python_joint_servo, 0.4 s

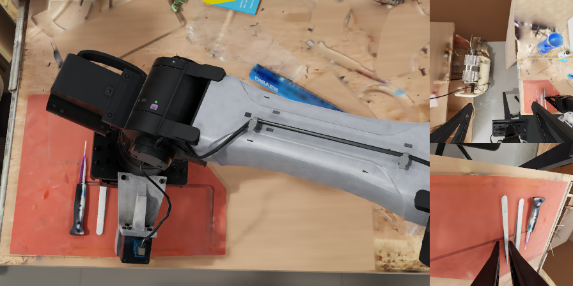R joints 70 153 141 -59 -9 -109, 176 161 19, -3 36 -93, 1 93 36, 16. L joints 12 76 97 -83 6 11, 273 442 306, 48 0 -88, -1 -100 0, 95. Camera 0 8 702, 30 7 -95, 2 -100 -7
right.servo_j([1.221, 2.673, 2.468, -1.029, -0.151, -1.897])
right.gripper.move(0.016)
left.servo_j([0.215, 1.324, 1.688, -1.450, 0.108, 0.200])
left.gripper.move(0.095)

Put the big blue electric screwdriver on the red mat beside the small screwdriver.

right.servo_j([1.215, 2.528, 2.469, -1.071, -0.145, -1.875])
